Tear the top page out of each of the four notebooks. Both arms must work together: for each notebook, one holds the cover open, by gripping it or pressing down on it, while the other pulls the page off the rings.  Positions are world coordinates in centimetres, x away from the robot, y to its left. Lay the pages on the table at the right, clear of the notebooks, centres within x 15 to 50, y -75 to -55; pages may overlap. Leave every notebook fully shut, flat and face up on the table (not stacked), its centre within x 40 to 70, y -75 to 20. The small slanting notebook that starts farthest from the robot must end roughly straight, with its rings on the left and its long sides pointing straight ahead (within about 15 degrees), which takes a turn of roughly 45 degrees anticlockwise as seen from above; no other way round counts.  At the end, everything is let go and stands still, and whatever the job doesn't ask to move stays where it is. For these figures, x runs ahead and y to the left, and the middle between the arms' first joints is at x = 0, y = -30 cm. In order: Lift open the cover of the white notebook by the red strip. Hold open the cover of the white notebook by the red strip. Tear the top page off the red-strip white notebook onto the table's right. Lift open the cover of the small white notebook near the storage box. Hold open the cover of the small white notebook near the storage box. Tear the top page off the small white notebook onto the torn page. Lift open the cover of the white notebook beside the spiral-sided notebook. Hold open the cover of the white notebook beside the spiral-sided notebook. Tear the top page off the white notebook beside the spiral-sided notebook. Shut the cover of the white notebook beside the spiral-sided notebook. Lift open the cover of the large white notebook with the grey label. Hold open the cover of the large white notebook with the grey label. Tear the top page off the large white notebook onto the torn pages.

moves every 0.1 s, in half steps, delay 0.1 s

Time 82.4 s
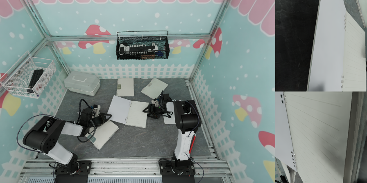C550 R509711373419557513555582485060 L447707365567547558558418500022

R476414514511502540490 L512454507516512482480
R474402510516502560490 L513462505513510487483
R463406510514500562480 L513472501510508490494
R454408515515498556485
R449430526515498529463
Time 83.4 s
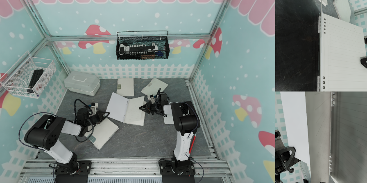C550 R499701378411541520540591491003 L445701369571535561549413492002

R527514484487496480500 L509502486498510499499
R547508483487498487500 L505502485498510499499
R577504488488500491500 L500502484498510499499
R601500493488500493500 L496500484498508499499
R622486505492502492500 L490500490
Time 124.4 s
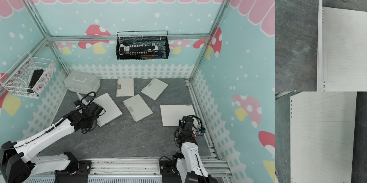C550 R576702348534565568501572431045 L419678353469571563580484558002

R501518485492502502500 L497504497
R501516487494502501500 L497504497
R502514489 L497502497
R502514489 L497500497
R502514489 L497500495
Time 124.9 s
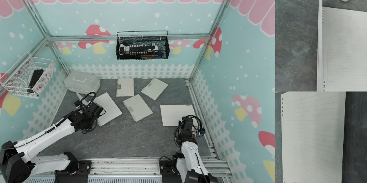C550 R576703347534566567501571429045 L419678353469570564580483558002

R502512489 L497500495
R502514489 L497500495
R502514489 L497500495
R502512489 L497500495
R502512489 L497500495
R502514489 L497500497
R502512491
R502512491
R502512491
R502512491
R502512491
R502512491
R502510491
R502510491
R502510491
R502512491
R502498491 L500498500500500502529
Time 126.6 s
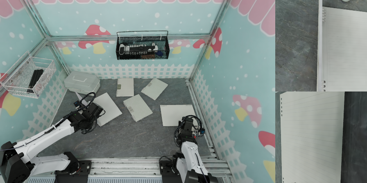C550 R576704347534567566500570429045 L419678353468570564579482558002

R503482493 L500498500500500502529
R501452498 L501496504502500500540
R503424503 L501494512502500500532
R503416503 L521484530505500495537
R500430498 L543474545506502490522
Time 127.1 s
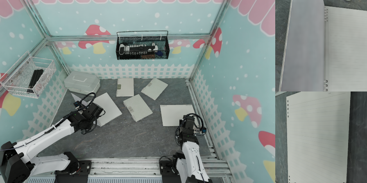C550 R577696347534566567500571429045 L418679352468571563579484559060

R500456490494500501500 L578470572512502483509
R500470490492500502500 L604474587517502478500
R500482492 L615490590520502473500
R499486494 L623498589521502468500
R500490498 L621506587525502466500
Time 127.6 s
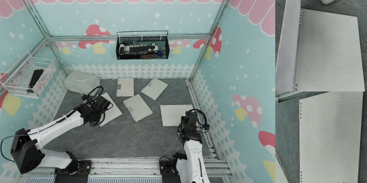C550 R577689347534568565500569428045 L431676364472569567578476558075

R500488500 L621510589526502463500
R500486502 L601476571520502471500
R501484504 L580438555515502476500
R501484504 L540418503510502481500
R501484504 L499432449506504488500
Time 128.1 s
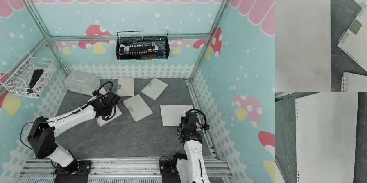C550 R576689346533569564500568427045 L446673377480564574573460555075

R501484506 L470462416
R501484506 L461466412
R501484506 L468474433
R501482506 L476488450
R501482506 L487502470
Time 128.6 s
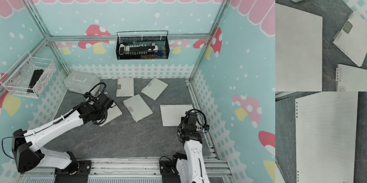C550 R576689346533569564500568427045 L442663364485563576572455552075

R501484504 L494506485
R501488504 L501504496
R500490502 L504502499
R501488504 L506502501
R501488504 L506500501
